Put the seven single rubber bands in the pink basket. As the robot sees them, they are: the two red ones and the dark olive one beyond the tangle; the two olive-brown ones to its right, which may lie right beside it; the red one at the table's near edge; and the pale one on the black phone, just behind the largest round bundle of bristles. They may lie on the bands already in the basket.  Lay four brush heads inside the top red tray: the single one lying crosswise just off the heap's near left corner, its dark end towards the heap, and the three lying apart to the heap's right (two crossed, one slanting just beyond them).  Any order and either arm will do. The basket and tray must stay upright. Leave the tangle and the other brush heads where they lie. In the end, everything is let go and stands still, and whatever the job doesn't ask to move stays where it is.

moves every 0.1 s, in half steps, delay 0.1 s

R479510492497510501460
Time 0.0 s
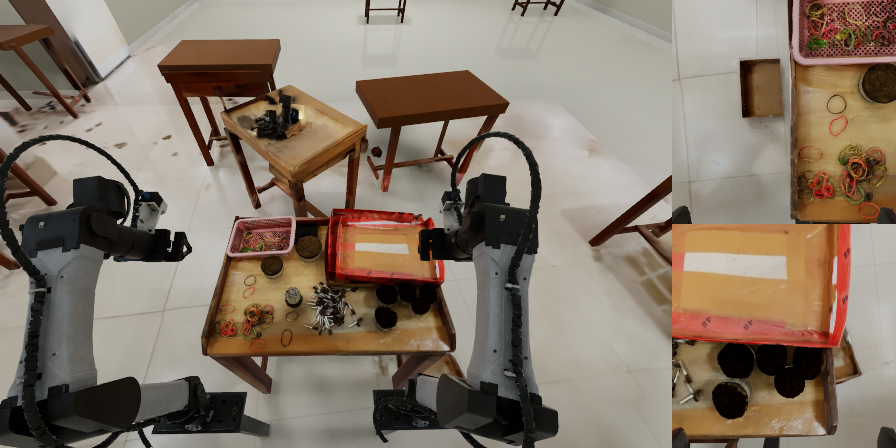C550 R559633339499589545600502499093 L401632340500588547600500500093

R460518487494520504460
R443536479491528505460
R443544475494538504467
R457542475496540503476
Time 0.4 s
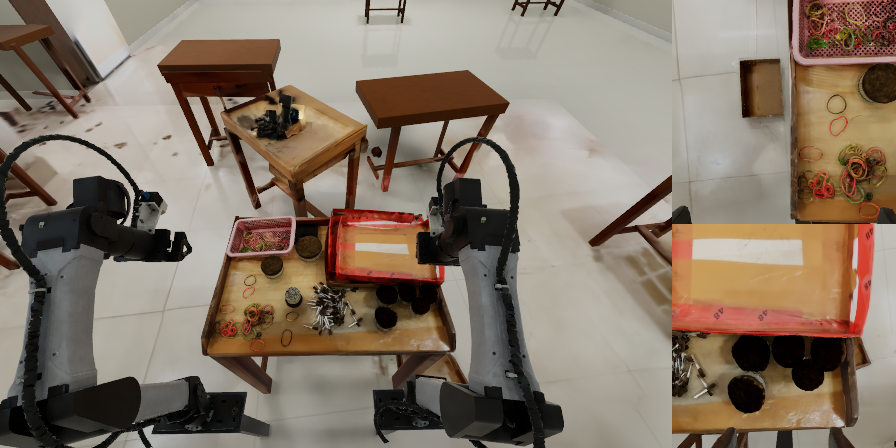C550 R553636338499591541600503496046 L401632340500588547600500500093

R462544482498544504492
R466548488501544503500
R461556488499544502500
R475538492502536501500
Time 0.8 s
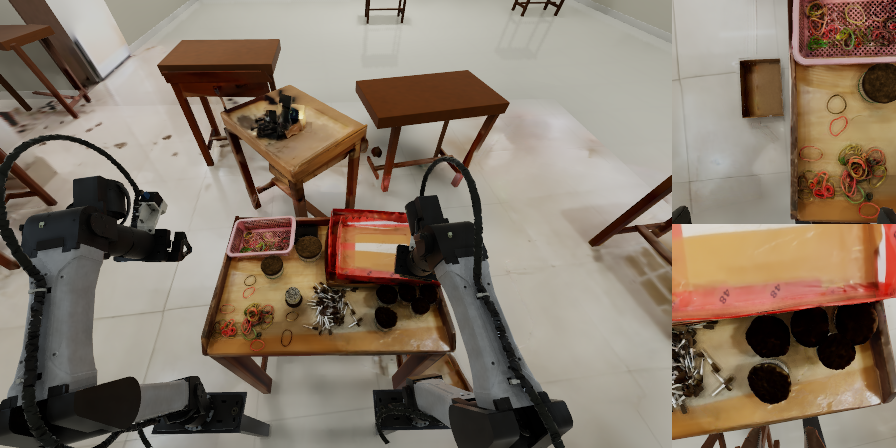C550 R542647333503594534598504480022 L401632340500588547600500500093

R477536493504536502500
R474542494504538502500
R462560486501538503500
R473542491503530504500
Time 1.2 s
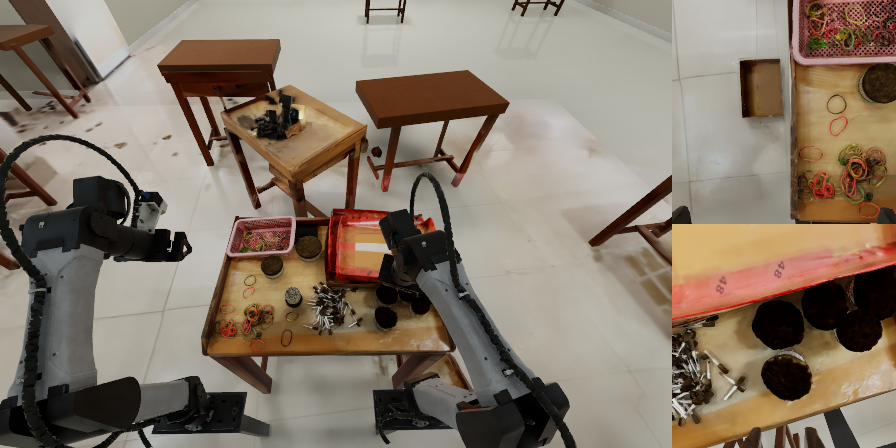C550 R536656331507595530594503467022 L401632340500588547600500500093

R476542495503534504500
R473548496502534501500
R462566491497536501500
R474552494498528499500
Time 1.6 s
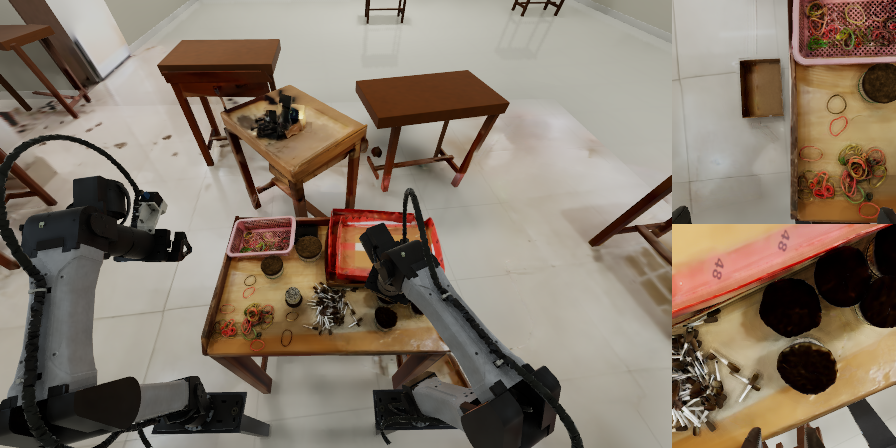C550 R530664329508596527589505455022 L401632340500588547600500500093

R476552495500532500500
R473554496500534500500
R465568490497536501500
R477554493496528498500
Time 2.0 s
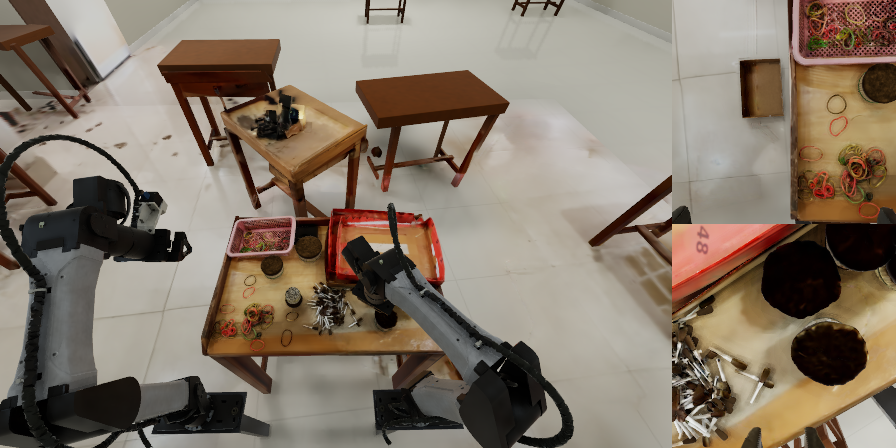C550 R524674327510597522583504444022 L401632340500588547600500500093

R477554493497532501500
R470556492499534502500
R468564487495534502500
R471562486493536501500
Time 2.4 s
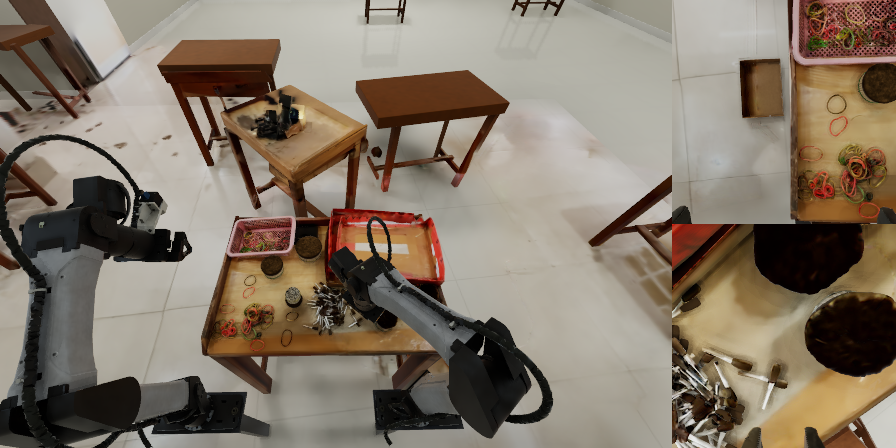C550 R519682326512598519575503434022 L401632340500588547600500500093

R477552489494536504500
R479544488494532504500
R486534487495526502500
R488530488493524501500
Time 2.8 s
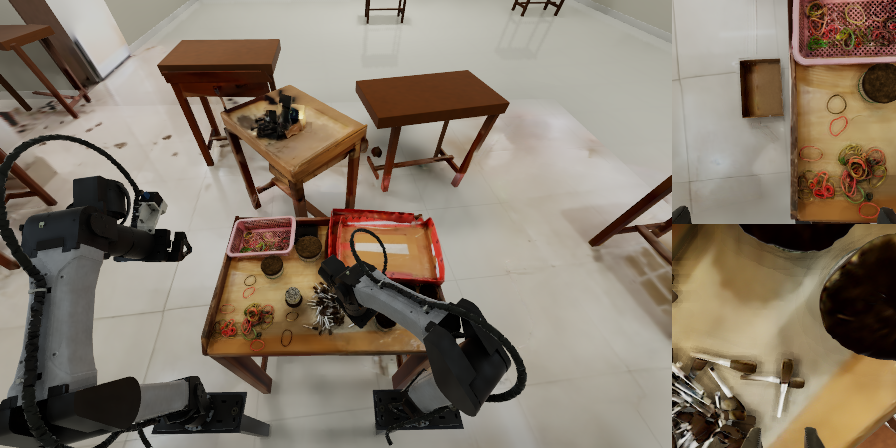C550 R514691325512598514563503423022 L401632340500588547600500500093

R493526488493522501500
R494524484491520500500
R497522483492516498500
R499520484492514498500
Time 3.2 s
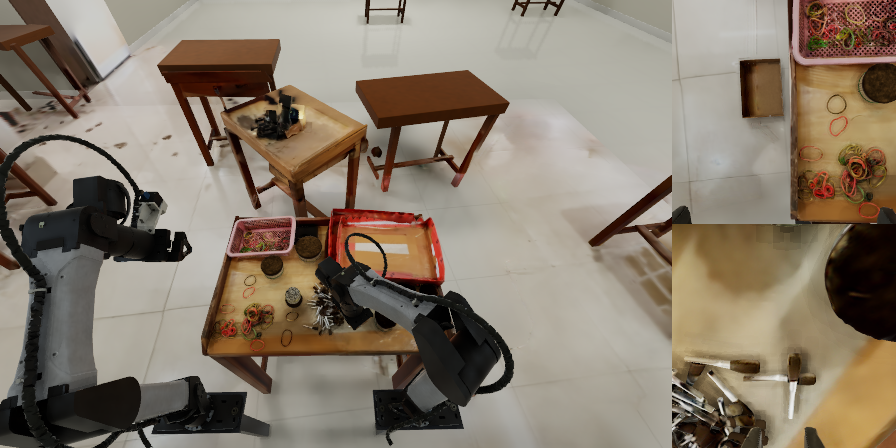C550 R511694325511599511555503417022 L401632340500588547600500500093

R500522482490514497500
R502522483490514497500
R503520484491512496500
R505514485494508495500
